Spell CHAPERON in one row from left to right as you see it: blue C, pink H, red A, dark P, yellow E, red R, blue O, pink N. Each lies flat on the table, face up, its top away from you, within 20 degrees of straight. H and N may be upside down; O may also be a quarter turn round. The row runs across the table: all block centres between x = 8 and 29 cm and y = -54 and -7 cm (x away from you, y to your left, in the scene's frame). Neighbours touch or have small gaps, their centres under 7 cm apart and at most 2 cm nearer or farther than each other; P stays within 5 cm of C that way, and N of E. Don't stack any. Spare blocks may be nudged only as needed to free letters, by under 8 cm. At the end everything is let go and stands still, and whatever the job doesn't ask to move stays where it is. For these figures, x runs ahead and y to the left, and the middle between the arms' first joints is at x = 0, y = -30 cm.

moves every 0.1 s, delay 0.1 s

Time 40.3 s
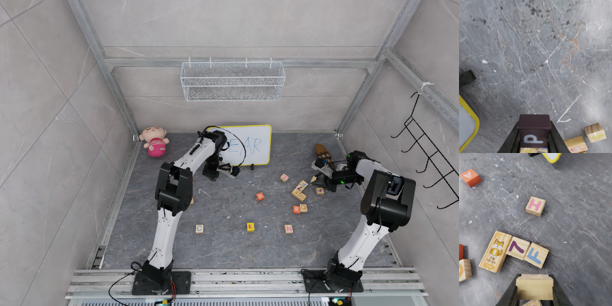C551 R593707378436571530544502590029 L481710383498600498476498403028

L501495501
L501495501
L501495501
L501495501
L501495501
L501496501
L501497500
L501498500
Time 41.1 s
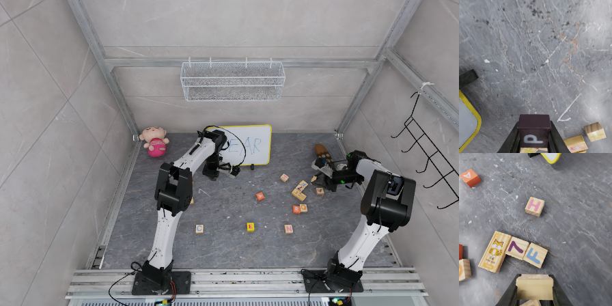C551 R593707378436571530544502590029 L481709384499600499476498403028

hold
hold
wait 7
L504501491500499500490
L508501482500498500490
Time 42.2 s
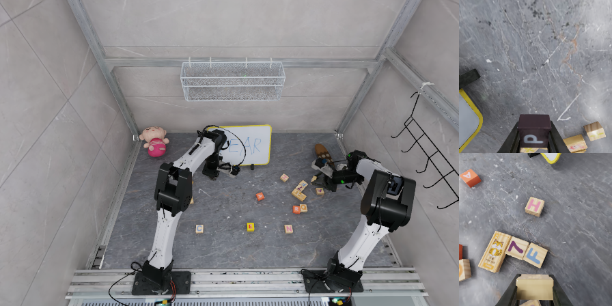C551 R593707378436571530544502590029 L481708384499600499476499403028

L513502470500495500490
L520503463500494500490
L521504466501494500490
L521505467501493500490
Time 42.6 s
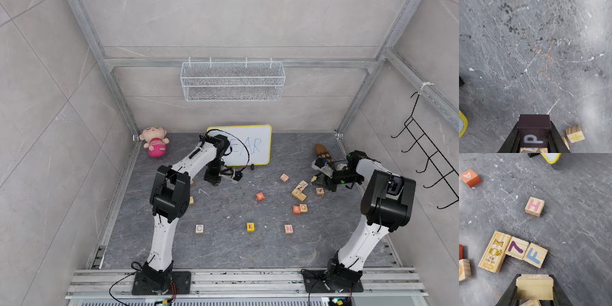C551 R593707378436571530544502590029 L485707372499600498478498403028

L519507467501492500490
L519507465501491500490
L520507463501491500490
L521506462501491500490
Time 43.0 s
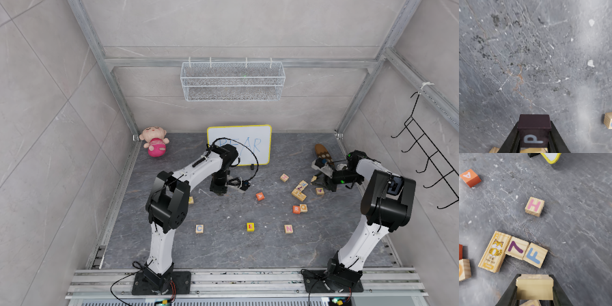C551 R593707378436571530544502590029 L491707360499600499482499402028

L520506463501490500490
L519506463500490500490
L519507462500490500490
L518507463500490501490
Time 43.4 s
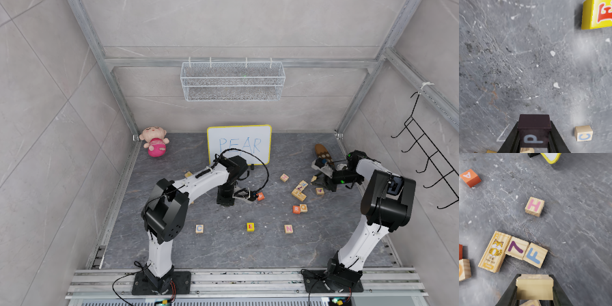C551 R593707378436571530544502590029 L498706347499600500488499401028

L518512462500490501490
L518516462500490501490
L514518467500490501490
L513520473501491500490
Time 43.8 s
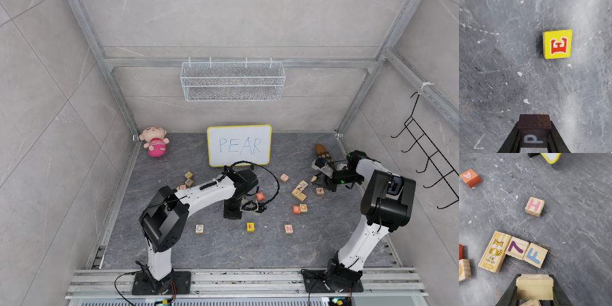C551 R593707378436571530544502590029 L503708334498600499493499400028

L512521478501491500490
L508524487501493500490
L505526494501494500490
L502528500501496500490
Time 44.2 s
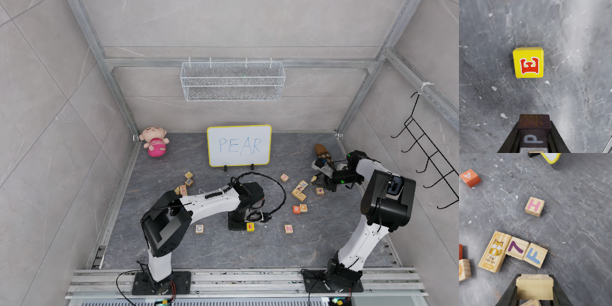C551 R593707378436571530544502590029 L506713328499600499498499400028

L501529501501497501490
R495501496498507497490 L501529501
R491501491497515494490 L500529500
R484501482494520489490 L498529499499498503490
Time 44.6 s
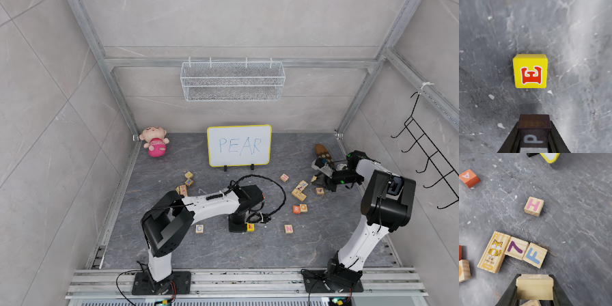C551 R592708376437571531548504588029 L507716329502600501499501400028

R481496480493522484490 L497528499499499503490
R481495481492522481490 L497526499499499503514
R483500478489523480490 L496524498499499504513
R484504475487524480490 L496518498499499504512
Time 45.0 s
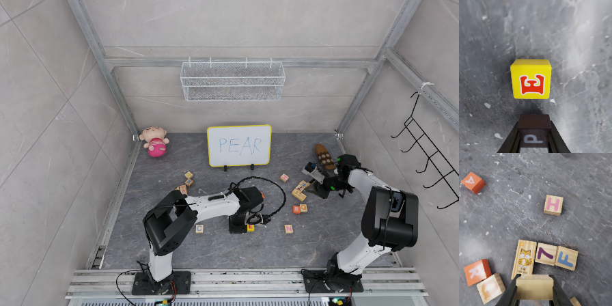C551 R581706367452582531560505580029 L507719329502600501499501400040

R485505472485525480490 L495512498498499504500
R486505470484526480490 L495503497498499504500
R488504467483527480490 L495494497498499504500
R488505465482527480490 L496479498499499504500
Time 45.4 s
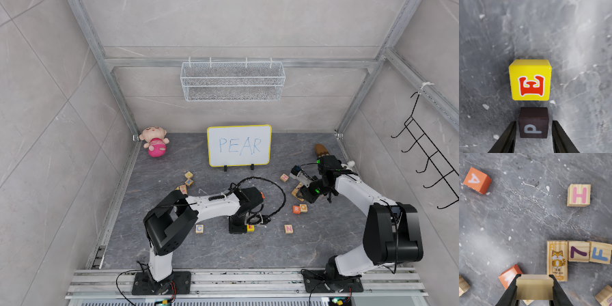C551 R571707358471593523573506568029 L506719329501600500499500400040

R489503464483527481490 L498467500
R488498467484526482490 L489463501500490502500
R487497469484526483490 L478466500499482502500
R489499471484524484490 L464474499498477504500
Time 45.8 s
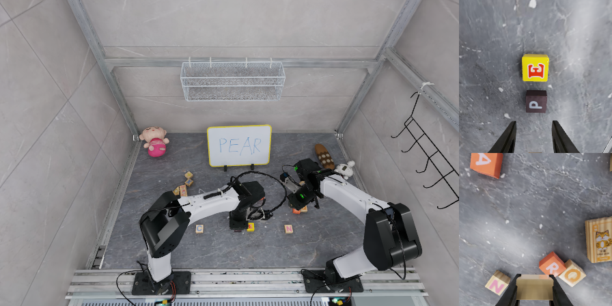C551 R562707347488599509585506553029 L506707329503600501504501400040

R491502471484522485490 L457480501498476504500
R495501473486520486490 L458485501498478504500
R494500474487518488490 L454493500497479505540
R491499475488517488490 L452498499497479505540
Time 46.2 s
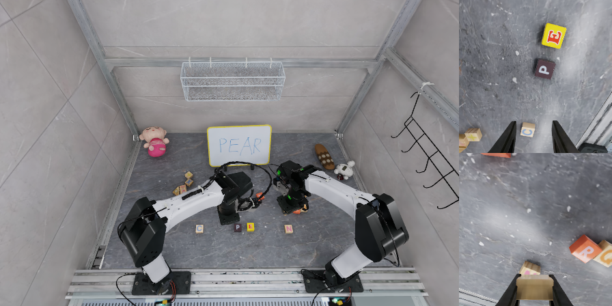C551 R556707339497600493593506537029 L495698331504600502527501404059

R491499476488516489490 L453502499496480505535
R490502476488516490490 L453504500497480505515
R490505475487517492490 L454506501497480504508
R490506477488516493490 L457509501497481504500
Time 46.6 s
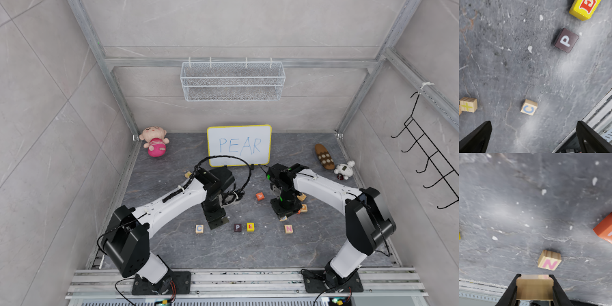C551 R551708333502598480597503523029 L480696332502600502546501411093

R492508480490517494490 L456509501497481503500
R493509484492519495490 L456509501498481503500
R495509487494518496490 L458509500498482503500
R499512490496513496490 L458508500498482503500
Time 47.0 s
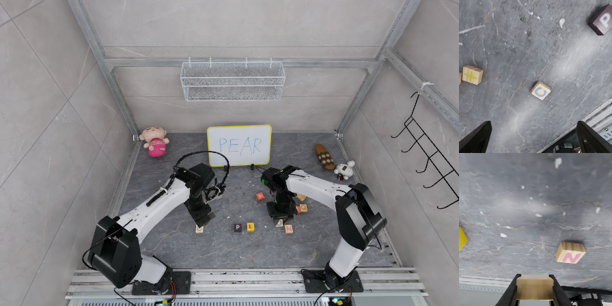C551 R547710329499595470600503506029 L466696334502600502564500423093

R501514493498507496490 L457508501497482503500
R503515495499503496490 L458509501497483503500
R503515497500501496490 L457509500496483503500
R504515497501500496490 L457509500496484502500
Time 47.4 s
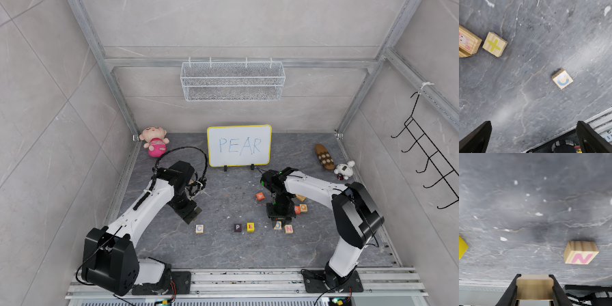C551 R546713327498595468600502500029 L453696336501600502579501439093

R504514497501500496490 L459509500497485502500
R504514498501500496490 L459509499497485502500
R505514498501500497490 L459509499497485502500
R505514498501499497490 L461508500497486501500
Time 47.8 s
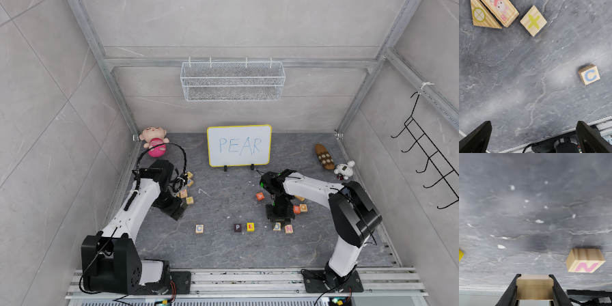C551 R546716327498595468600502499029 L440696337500600502590501456093

R505514497501499497490 L460508501496485501500
R505513499501499496490 L459508503497483501500
R505512498501499496490 L467508504497486501500
R505511498501499496515 L472507506497484500500
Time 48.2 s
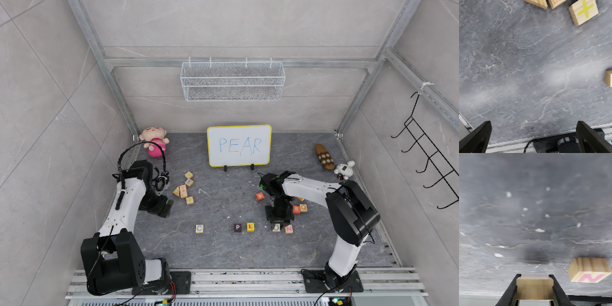C551 R546718327497595468600502499029 L427696336500600501597500476093

R506510497501499496515 L476506507498482500500
R506507497501499496513 L482506507498485500500
R506505497501499496500 L489506505498490501500
R506496497501499496500 L495506505498495501500
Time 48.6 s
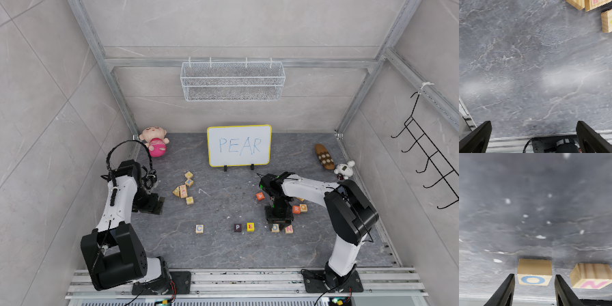C551 R546719327497595468600503499042 L422696337500600500599500488093

R506489497501499496500 L496507505498497501500
R506477498508499496500 L496507505498498501500
R506467499515499497500 L496507504
R508467502515491497510 L496507504
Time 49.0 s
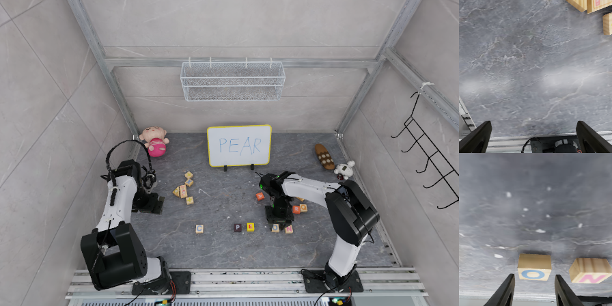C551 R545715327497596471600503499042 L422696337500600500599500490093

R514475504512484496510 L496507504
R521490508507478494505 L496507504
R525497511507474494500 L496507504
R526497515507471496500 L496506504
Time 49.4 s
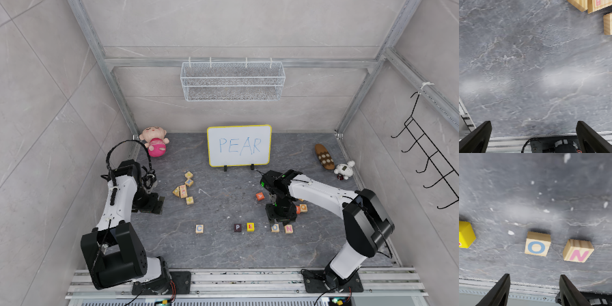C551 R546709328499598479599505515052 L422697337501600499599499490093

R527497519508470497500 L497503503
R527497519508469497500 L497501502
R526497519509469498500 L497500501
R526497520509468499500 L497500501
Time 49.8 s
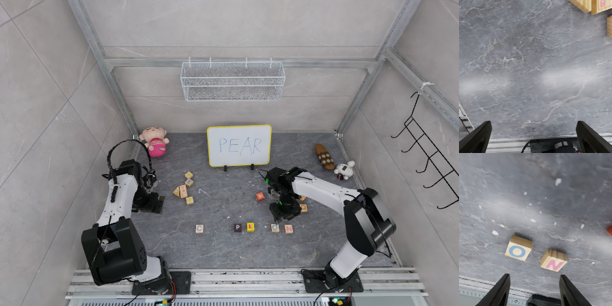C551 R553710333502598482592505540052 L421698338501600499600499491093

R525497520509468499500 L498500501
R525498520509468499500 L498500500
R525499519508468499500 L498500500
R525499519508468500500 L498500500
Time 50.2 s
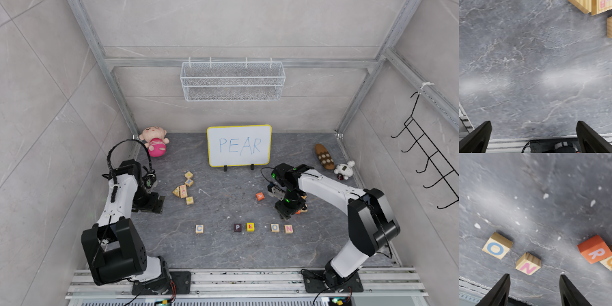C551 R558709338503599488577506563052 L421698338501600499600499491093

R524498519508468500500 L498500500
R523498518508467501500 L498500500
R523498518508467501500 L498500500
R522498517507467501500 L498500500
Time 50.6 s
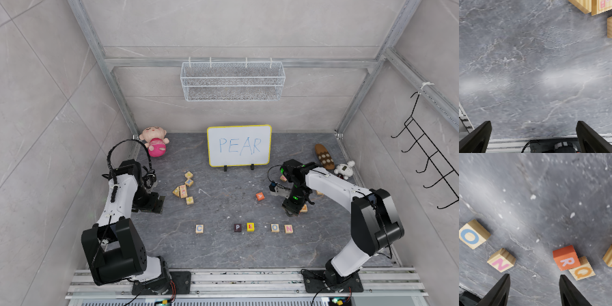C551 R564709344501600493557506582052 L421698338501600499600499491093

R520498515507468500500
R514498511506475499500
R511500508505475499500
R510502507504474499500
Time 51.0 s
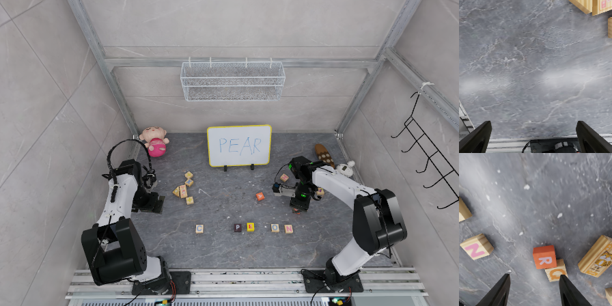C551 R569709347499600496535504593052 L421698338500600499600500491093

R508502505504480499500
R506505503503487498500
R504508500502492498500
R504510499502496498500
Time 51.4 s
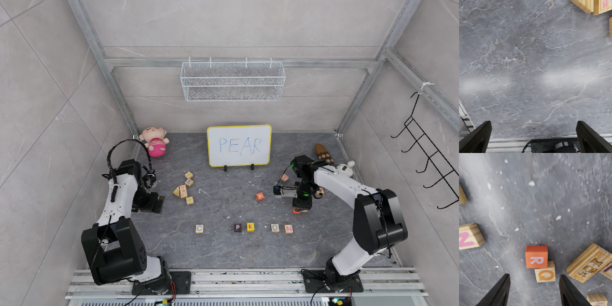C551 R570710349498600498521502598052 L421698338500600499600500491093

R504511499501497498500
R504511499501498498500
R504509500
R504508499
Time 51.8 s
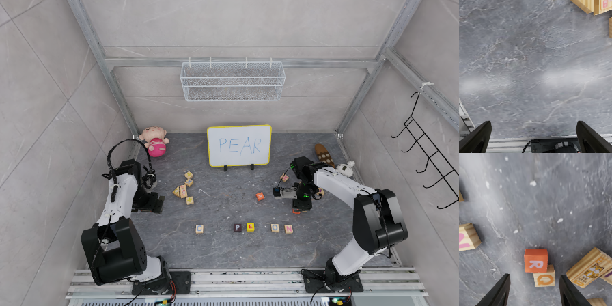C551 R570712349498600499519502598052 L421698338500600499600500491093

R504507498
R504506498
R504506497
R504505497
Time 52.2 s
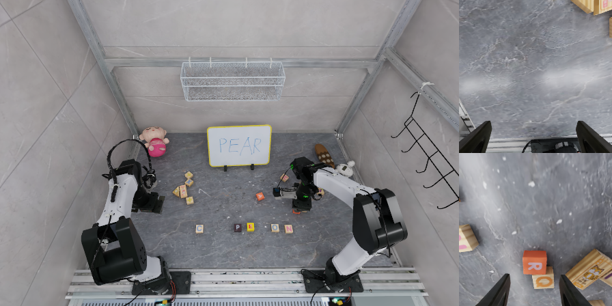C551 R570712349498600499519501598052 L421698338500600499600500491093

R504505497
R504505497
R504505497
R504505497
R504505497
R504505498
R504503499
R503502500
R503501501
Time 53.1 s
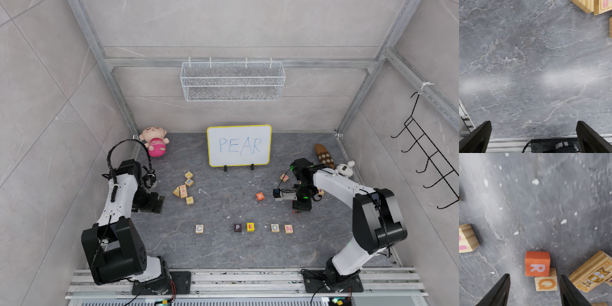C551 R570713348498600498519502598052 L421698338500600499600500491093

R503501501
R503501500
R503501500
R503501500
R503500500
R503500501
R503500500
R502500500
R502500500
R502508501
R503516502
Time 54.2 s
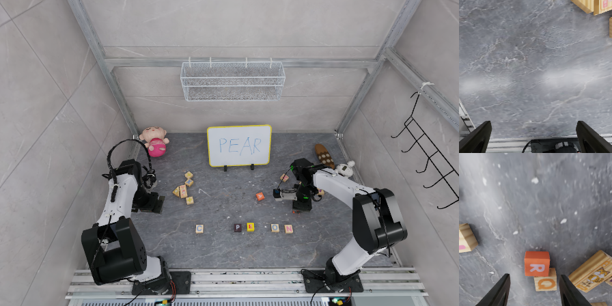C551 R570713348499600499518501598052 L421698338500600499600500491093

R503521502
R502521503
R501516505
R501513506
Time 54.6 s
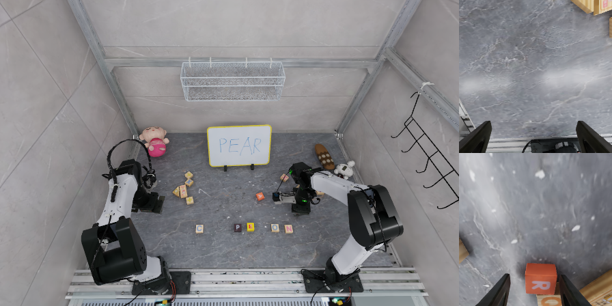C551 R571720348499600497518503598052 L421698338500600499600500491093

R501511505
R501511504
R502512503501501499460
R502513503501501499460
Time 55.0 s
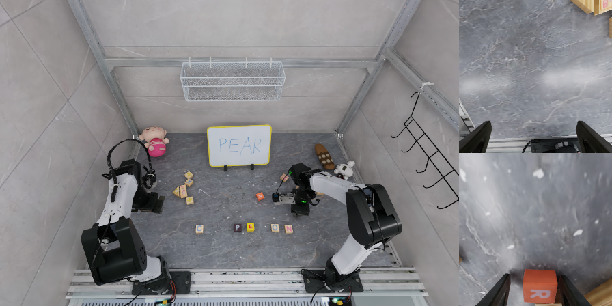C551 R571721350500600500519500598033 L421698338500600499600500491093

R501510498499500499467
R501509495498500499472
R501496495498500499472
R501483495498500499472
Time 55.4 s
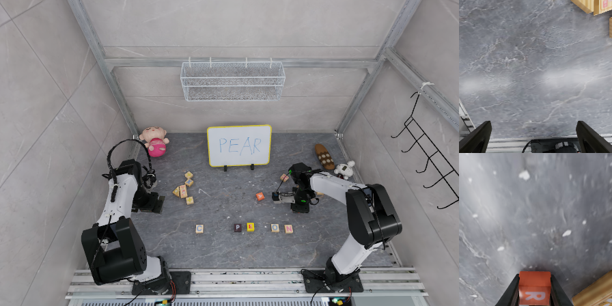C551 R571721350500600500519500598029 L421698338500600499600500491093

R501466496
R501449498
R500455500
R501470497
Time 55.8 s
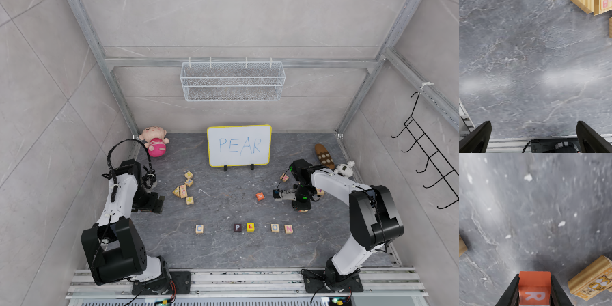C551 R570712351499600501519499598029 L421698338500600499600500491093

R502487492
R502493493
R501493496
R501493498
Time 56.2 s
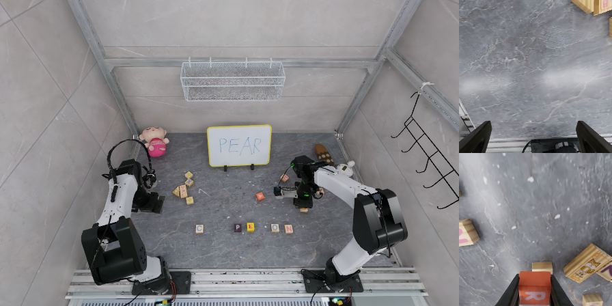C551 R571710349500600499519501598029 L421698338500600499600500491093

R500493499
R500493499
R500493499
R501493499
R501493499
R500493500
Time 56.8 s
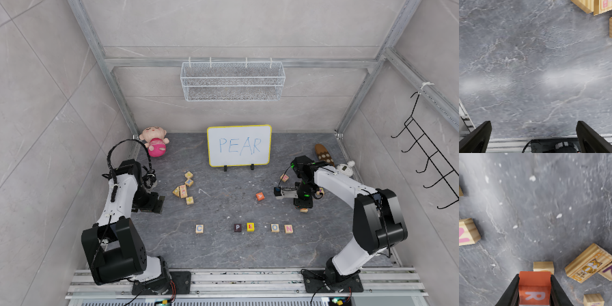C551 R571710349500600498519502598029 L421698338500600499600500491093

R500493501
R500493501
R500493501
R492492497
R485492494501498500490
R473492487501497500490
R465492482502496500490
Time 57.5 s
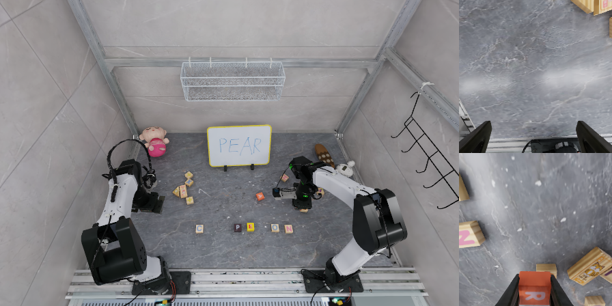C551 R567710347501600497515503599029 L421698338500600499600500491093

R471492485
R472493483502499500490
R471495481501500500490
R471496481500500499490
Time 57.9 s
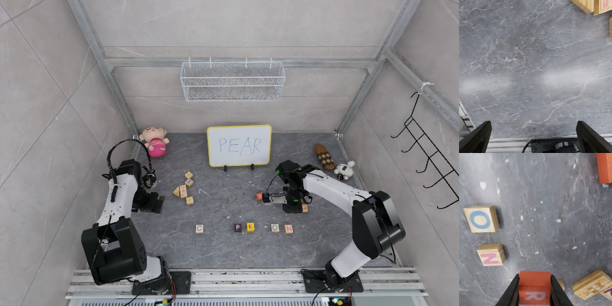C551 R556709342500600499509501600029 L421698338500600499600500491093

R468496480500499500490
R467496480501499500490
R469496484
R467500485501499500490
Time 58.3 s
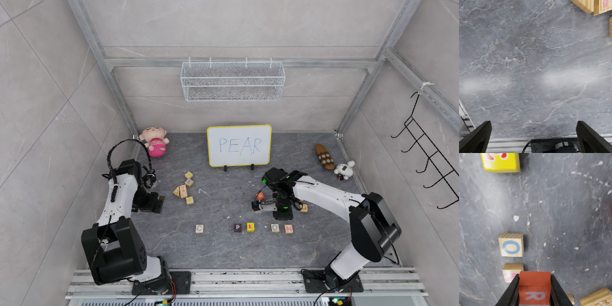C551 R545709335501600498502502600029 L421698338500600499600500491093

R466506487501500500490
R471508489
R474510492501501500490
R476510496503501501490
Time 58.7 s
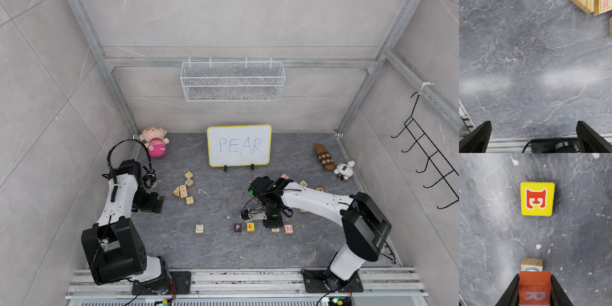C551 R537712329502600497499503600029 L421698338500600499600500491093

R481512501503501502490
R486514503503502502490
R493515506503503502490
R496516504502502501490
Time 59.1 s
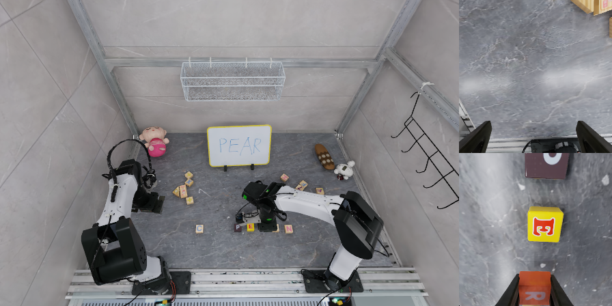C551 R533715329501600498499502600029 L421698338500600499600500491093

R498516503
R497515503
R498514503
R498513503
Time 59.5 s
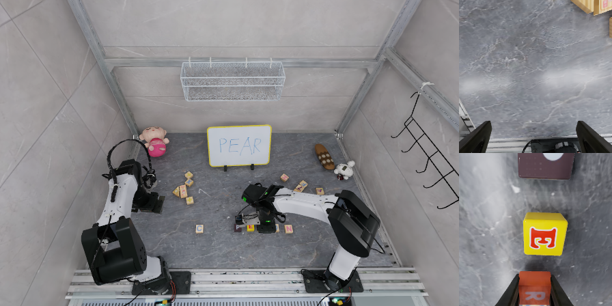C551 R533720328501600498499502600029 L421698338500600499600500491093

R498510503501502500514
R498509503501502500513
R498505502501501500512
R499503502
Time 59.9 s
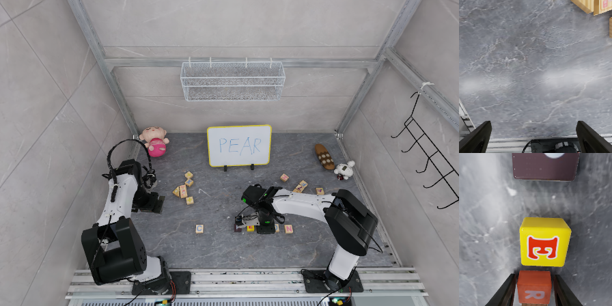C551 R533721329501600498499502600041 L421698338500600499600500491093

R499494502
R499486502
R499472502
R498459503
R499459511502499501510
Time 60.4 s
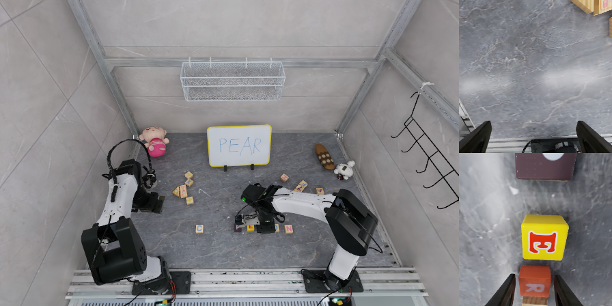C551 R532717329502600497499503600041 L421698338500600499600500491093

R502465518502497501510
R505479529501493499506
R507489537500490498500
R506497533500489498500
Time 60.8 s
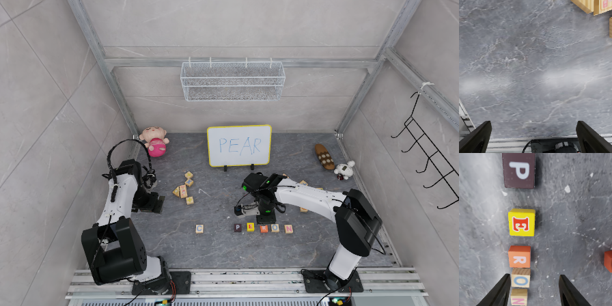C551 R531708338499600500496500600051 L421698338500600499600500491093

R505501534499487498500
R505500535499485498500
R502498538500486499500
R503499538500486499500
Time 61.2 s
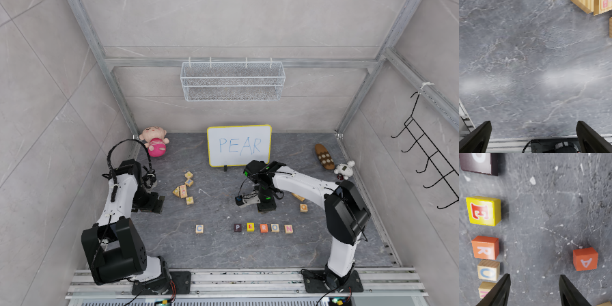C551 R533708350500600500486500599051 L421698338500600499600500491093

R503499532500487498500
R503499528499488498500
R503500519499490498500
R504500515499492498500
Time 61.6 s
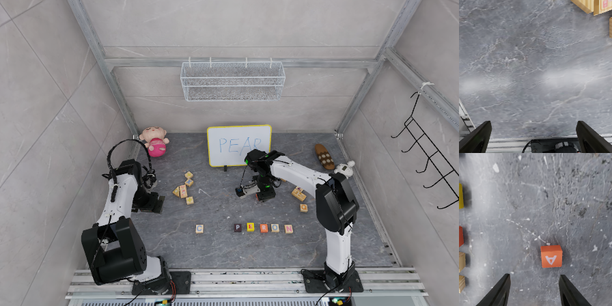C551 R533708360499600500475500597051 L421698338500600499600500491093

R504500513499493498500
R503500513499494498500
R503500511499495499500
R503504505499497498500
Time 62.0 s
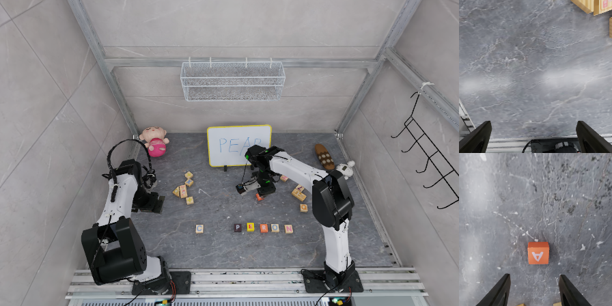C551 R533708364499600500470500595051 L421698338500600499600500491093

R503507502
R502509500
R502511501
R502513501
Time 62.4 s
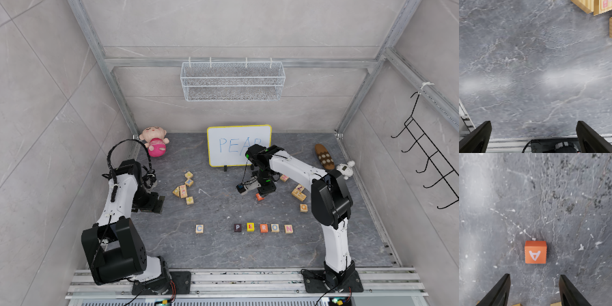C551 R533709364500600499469501595051 L421698338500600499600500491093

R501512501
R501509501
R501507501
R501506501
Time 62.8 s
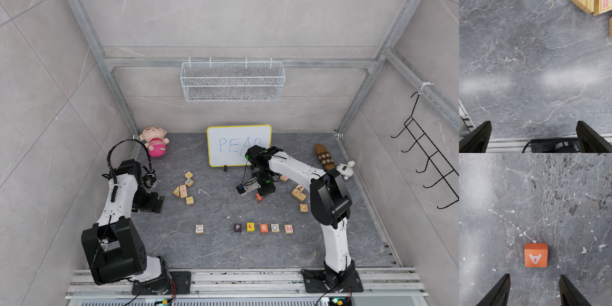C551 R533711364500600499469501595051 L421698338500600499600500491093

R501506501
R501506501
R501506500
R501506501
R502506500
R502506500
R502505500
R501505501
R501505501
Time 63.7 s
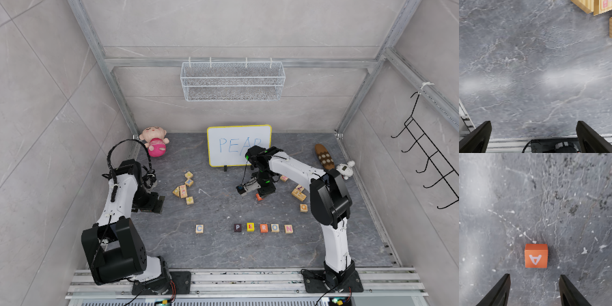C551 R533711364500600499469501595051 L421698338500600499600500491093

R501505501
R501505501
R502513501
R502522502500499499500
R502527502
R501527503
R500522504
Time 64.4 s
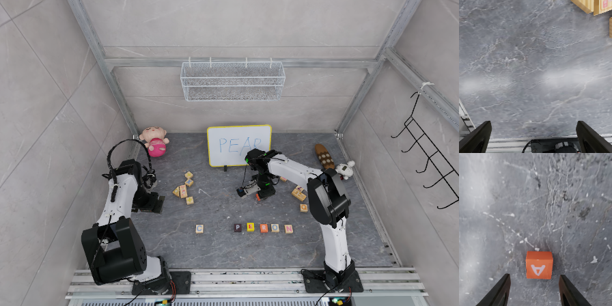C551 R534717364501600498468503595051 L421698338500600499600500491093

R500517504
R500514504
R500514504
R501514503
